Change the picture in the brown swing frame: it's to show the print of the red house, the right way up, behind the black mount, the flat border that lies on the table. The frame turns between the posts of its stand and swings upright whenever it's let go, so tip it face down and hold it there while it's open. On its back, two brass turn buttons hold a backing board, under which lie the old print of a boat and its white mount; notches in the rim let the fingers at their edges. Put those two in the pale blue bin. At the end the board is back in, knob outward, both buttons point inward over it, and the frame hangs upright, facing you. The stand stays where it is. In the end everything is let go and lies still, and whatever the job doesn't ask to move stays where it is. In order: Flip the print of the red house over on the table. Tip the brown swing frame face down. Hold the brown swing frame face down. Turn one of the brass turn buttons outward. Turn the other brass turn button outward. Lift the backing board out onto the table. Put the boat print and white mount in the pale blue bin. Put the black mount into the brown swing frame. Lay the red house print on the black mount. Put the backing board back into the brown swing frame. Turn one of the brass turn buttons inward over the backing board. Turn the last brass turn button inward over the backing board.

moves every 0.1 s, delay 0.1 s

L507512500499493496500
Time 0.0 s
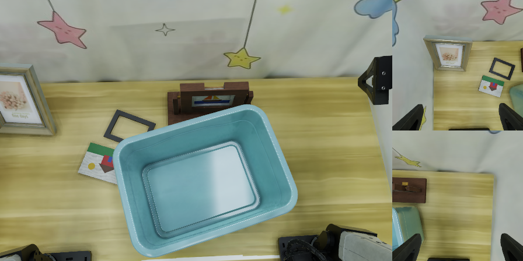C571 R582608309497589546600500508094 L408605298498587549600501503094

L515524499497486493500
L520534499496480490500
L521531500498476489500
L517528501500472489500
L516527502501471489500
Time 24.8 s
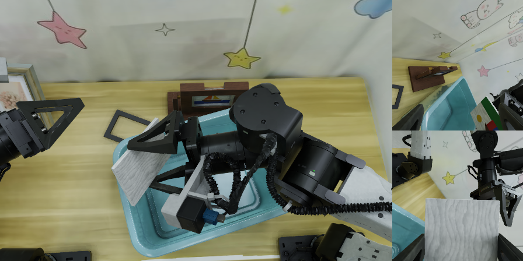C571 R478609271404526490473421555080 L452607297571527565554420473093

R463511497475508484490 L461515505501490529500
R462513496476508483490 L461515504499491530500
R462516496477509483490 L461517504497493531500
R461518496478510482490 L462518503495494531500
R462523496479512482490 L461520504492496531500
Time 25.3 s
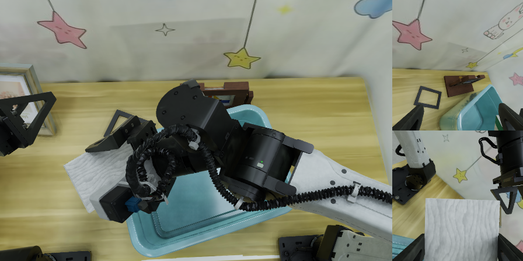C571 R463614269411544488463446576080 L438606299548541577580443481093

R461525496480513482490 L460520503491498531500
R464530496481514482490 L461518502490500531500
R465533496483515482490 L462518500489502531500
R475525498487512486490 L473517498489503524500
R477527498488512487490 L474515496489504522500
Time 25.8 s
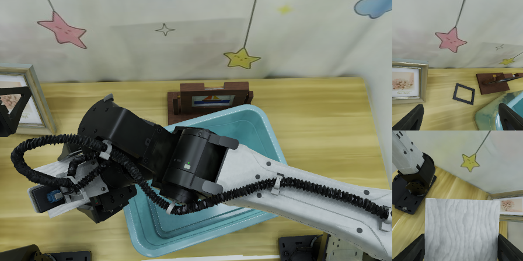C571 R450625267421561490466471589080 L423609302526559576595471490093

R476530498489513487490 L473515497488505522500
R477527498490511489490 L475514498488505519500
R477534497491512488490 L475514498487506519500
R479538497491513487490 L475515496486507519500
R479535498492512489490 L476513497486507518500
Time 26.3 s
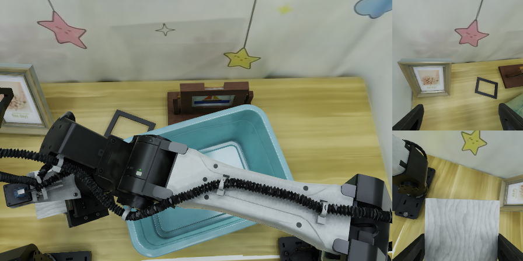C571 R443635266431572494475485596080 L414610304513569571599492490093

R482540497493513489490 L477514496485508518500
R484543498493513489490 L477514496484509517500
R484544498494514489490 L476514495484509517500
R485547498494514490490 L483514494486507512500
R488549498495514490490 L491514493489506507500
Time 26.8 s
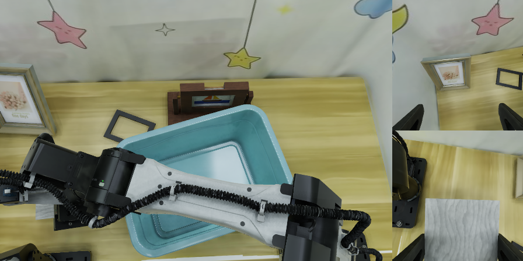C571 R438651265442581497488495599080 L405612305501577563599510486093

R489550499496514490490 L497512493491505504500
R490536500497511493490 L499510494492505502500
R492535500498510494490 L499510494492504501500
R494534500498509495490 L500509495493504501500
R493535499498509495490 L500509495493504501500
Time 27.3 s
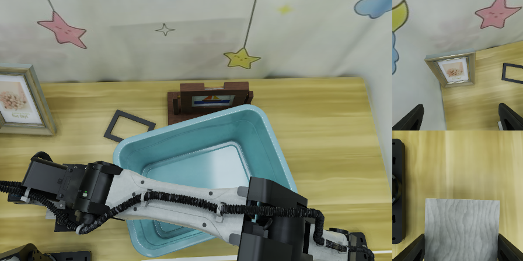C571 R437665265452588502501498600080 L404612304500579562598512484093

R493535499498508495490 L500509496493504500500
R492527498499506497490 L500509496493504500500
R493521498499504498490 L500508496493504500500
R494517499 L500509496493504500500
R494517499499501499490 L500509496493504500500
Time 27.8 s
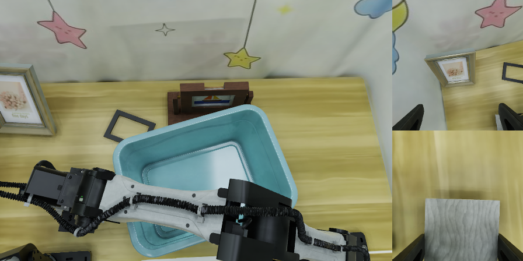C571 R437674265457590504507499600080 L404612304500579562598513484093

R494519498 L500509496493504500500
R495521498499501498490 L500509496493504500500
R495521498 L500509496493503500500
R495520498499501498490 L500509496493503500500
R494517498 L500509496493503500500
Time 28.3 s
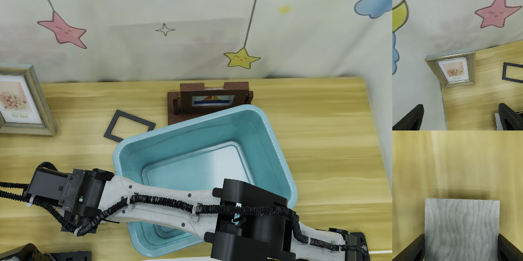C571 R438677265459591503507500600080 L404612304500579562598513484093

R494515498 L500509496493503500500
R494512498 L500509496493503500500
R494510498 L500508496494503500500
R494510498 L500506496496503500500
R494510498 L500503497
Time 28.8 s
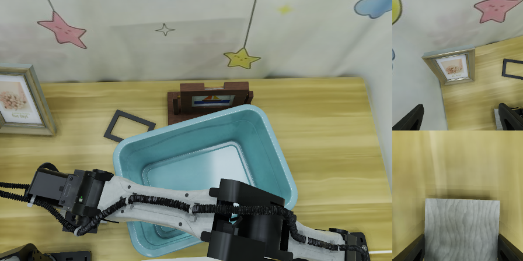C571 R438678265460592503507500600080 L404614303501582558598512482093

R494510498 L501501499
R494510498
R494510498
R494508498
R495505499
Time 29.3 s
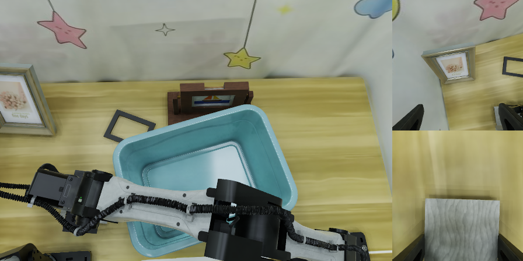C571 R438681264461592503507500600080 L404614303501582557597512481093

R495501500
R497501501
R497501501
R497501501
R497501500
R497501501
R497501501
R497501500
R497501500
R498501501
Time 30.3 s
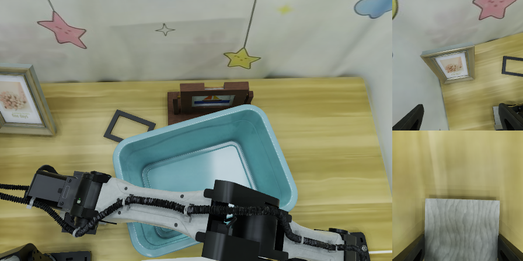C571 R437681264461592503507500600080 L404615303501582557597512480093

R498501500
R498501500
R498501500
R497501500
R498501500
R498501500500500501515
R498501501500500501515
R498501500500500501512
hold
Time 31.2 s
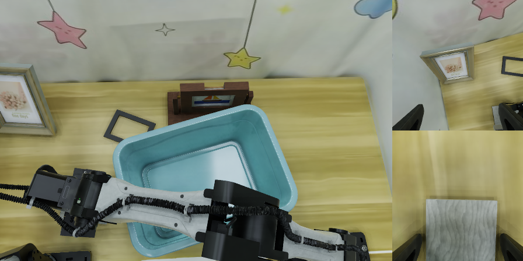C571 R437680264460592503508500600093 L404615303502582557597512480093

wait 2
R499487500
R498472500
R499472500
R503466499499499499468
R511465499499498497468
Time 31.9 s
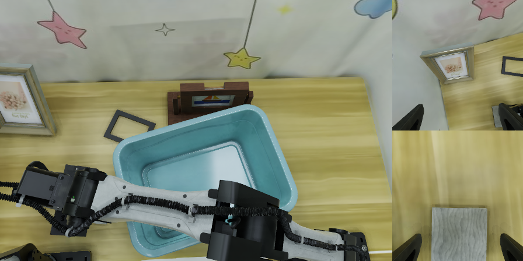C571 R433673265457590504508499600078 L404615303502582557597512480093

R512457499499498498484
R515449501498494502500
R519444502498491506500
R522436502498488510500
R519443503497490510500
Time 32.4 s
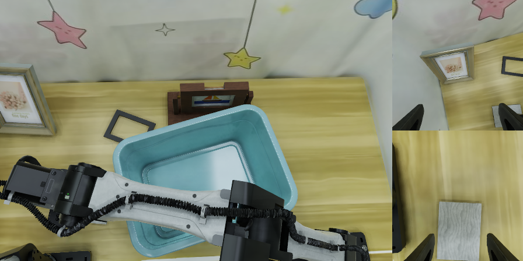C571 R436662265455589502503500600062 L404615303502582557597512480093

R520446506498489512500
R523452505498488512500
R528452505498486513500
R520454504499488513500
R520451505500488516500
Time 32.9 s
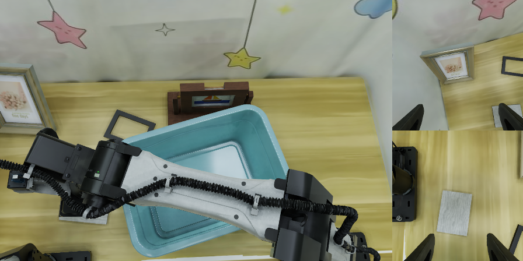C571 R444648269447585496494501600062 L404615303502582557597512480093

R524452505501488517500
R531453506502488518500
R523456506502490516500
R524456507503490518500
R527459507504489518500
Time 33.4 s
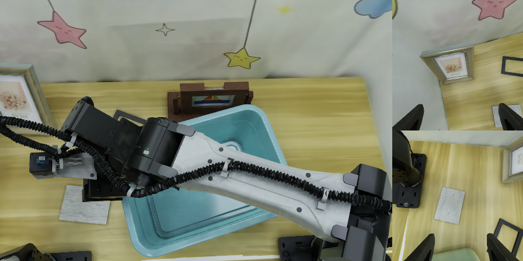C571 R453636273435576494487497599062 L404615303502582557597512480093

R536462509505489518500
R527463507505491516500
R527462506506491517500
R530465505507491518500
R538468508508492518500
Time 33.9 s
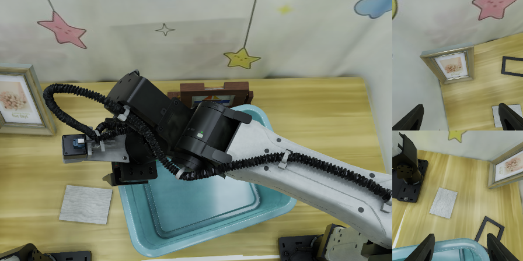C571 R464629279426567494482490598062 L404615303502582557597512480093

R530469507507493516500
R529468506509493517500
R531471506510493517500
R540475509511494516500
R531474506510494514500
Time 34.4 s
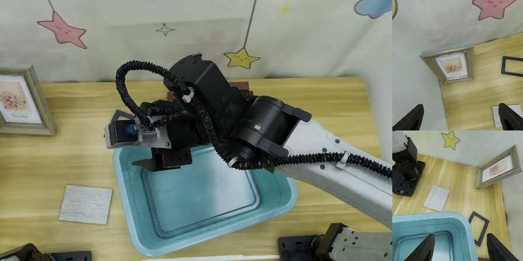C571 R478624286418557499485480597062 L404615303502582557597512480093

R530474505512494515500
R532478505514495515500
R541482509515496515500
R531480505513496513500
R529479504515496513500 L512500503500505500460
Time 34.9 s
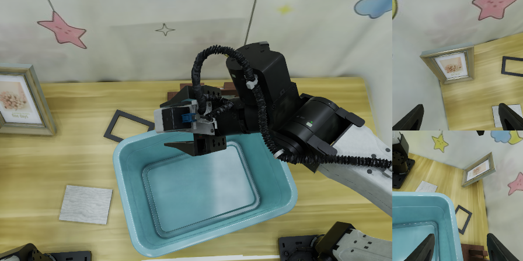C571 R492620294412547509491466594062 L404615303502582557597512480093

R531482505516496512500 L524500507500511501460
R539486508518498512500 L533501510500515501460
R541486511520499512500 L538501512500517502460
R539487509522499511500 L538501513500518502462
R535487507521498510500 L535500513500517503482
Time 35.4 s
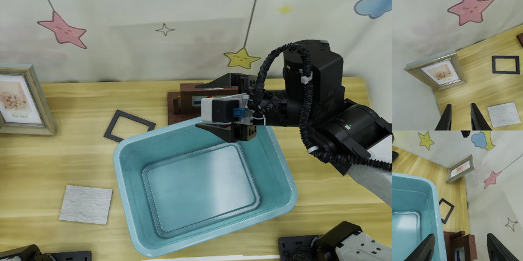C571 R506618302409536521501450587062 L417615306511583555592512463008

R534489507522498509500 L536501513501517503500
R534491508524498508500 L538501513501518503500
R531493506523498507500 L535501513502517503500
R529494505524497505500 L535500516503516503500
R528494505525497504500 L538501517503517503500
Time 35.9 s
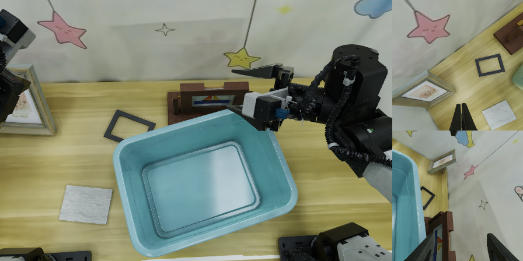C571 R520620311410525534510434574062 L432616310522584549581513443002

R528495505525497503500 L539500518504517503500
R526499505524497502500 L540501519505517503500
R524502506523496501500 L540501519505516503500
R523507507523496500500 L542501520505517502500
R515505502518495500500 L529500517505512502500
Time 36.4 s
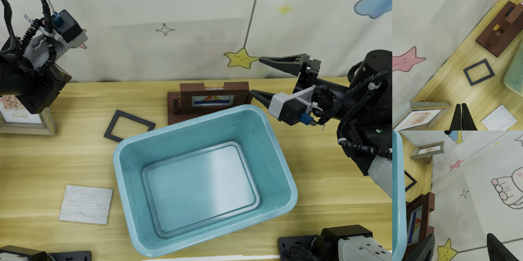C571 R532621318411515543513418556062 L449618315531585543565514425002

R513505500518494499500 L528502517505511502500
R514505501519494498500 L533502517505512502500
R518511504520495498500 L542503519505515502500
R514511501516495498500 L533503517505512502500
R511510499517494498500 L531506517505512502500
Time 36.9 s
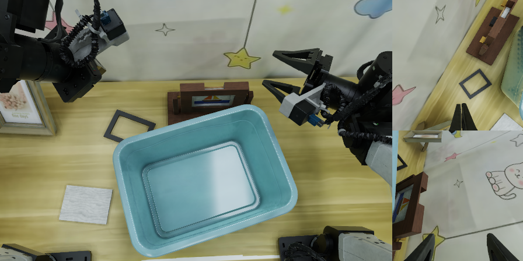C571 R538626324411509545511409541062 L463621319536585538551516416002

R511509500519493497500 L534506517505512502500
R514513502520493496500 L541507519505514502500
R511511499516494497500 L534506516505512502500
R508510498517493496500 L532509516505511502500
R506510498518492496500 L534510516505511502500
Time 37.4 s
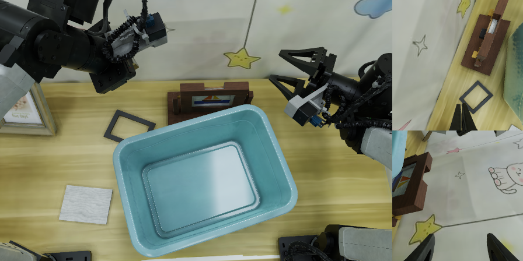C571 R543630329410504543507403524062 L475624324539586534538519409002

R508515502519492496500 L540512519505513502500
R507509500516493496500 L534512515504511502500
R505510503517492496500 L531516515505511502500
R504511507518492496500 L530518515505511502500
R504522512516492497500 L536522518506513502500
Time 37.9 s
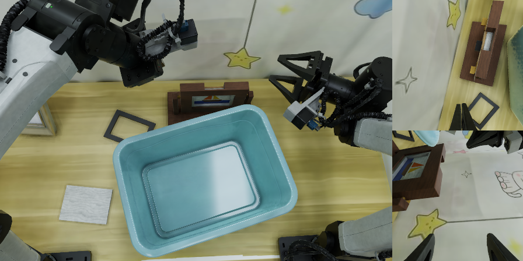C571 R544639333407502538502401510062 L487629328541586530524522405002

R504518506512493497500 L530519515505511502500
R499517505511493498500 L523523513504510502500
R495516505510493498500 L516523512504508502500
R492523506506493499500 L515523512504508502500
R491522503504494499500 L515523510503507502500
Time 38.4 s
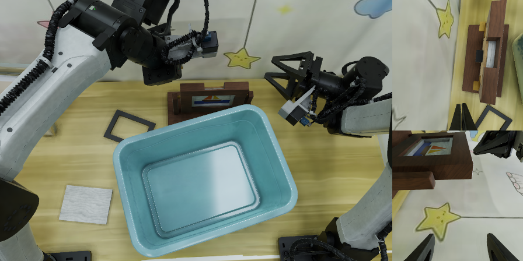C571 R544650339406501534500400503062 L495638332541587527513524404002

R491513499504494499500 L513519507503506502500
R490507498504493499500 L510517506502504501500
R489504498504493500500 L507515506501503501500
R488504497503493500500 L505517505
R489505495501493500500 L504519504499502502500
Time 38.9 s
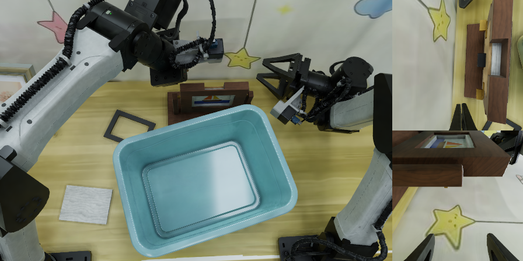C571 R540655341404500529500400499062 L497643333541588525509524403002

R491503495500494500500 L504517503
R492503496499494500500 L504517503499501502500
R491505496499494500500 L504517503
R492505496498494500500 L503516502499501502500
R494504495498495500500 L503513502
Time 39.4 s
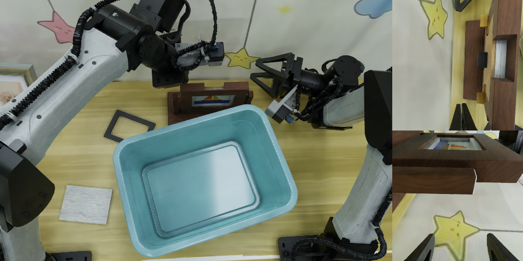C571 R537656342403500526500400498062 L498647334540589524508523403002

R497502494498496500500 L503511502
R498502494498497500500 L503510502
R499502494498497500500 L503509502
R499502494498497500500 L503508502
R499502494498497500500 L503508502
R499502494498497500500 L503508501
R499502494498497500500 L503508501
R499502494498497500500 L503508502
